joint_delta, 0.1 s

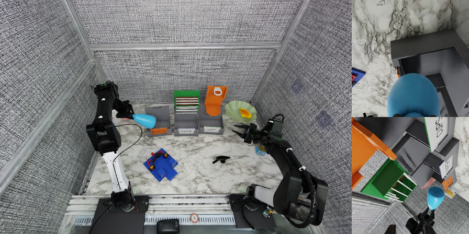R joints -19 68 41 -14 -56 102, 323 -267 204, 67 64 -37, -68 34 -65, 25. L joints 12 123 129 -90 25 -76, 430 327 203, 16 -38 -91, 98 -3 18, 25. Camera -156 56 856, 66 1 -75, -1 -100 -2

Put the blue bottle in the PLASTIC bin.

R500500500500500500501 L482539541516603470475
